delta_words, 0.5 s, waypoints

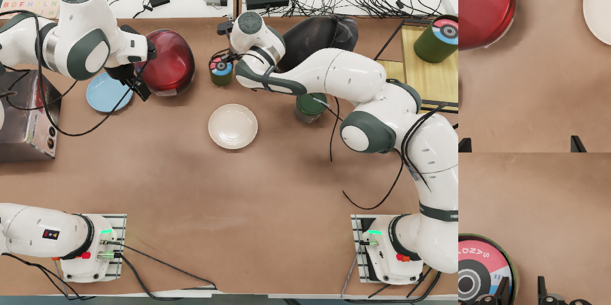R 8 941 725, -12 92 37, 94 -2 35, 30. L -302 737 452, -1 100 0, 77 0 -64, 88. Camera 1038, -2 95 32, 100 2 0

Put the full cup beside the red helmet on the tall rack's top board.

R left 9 down 12 away 1 ccw 1 tipleft 1 close 3 L right 0 tipaway 0 open 1
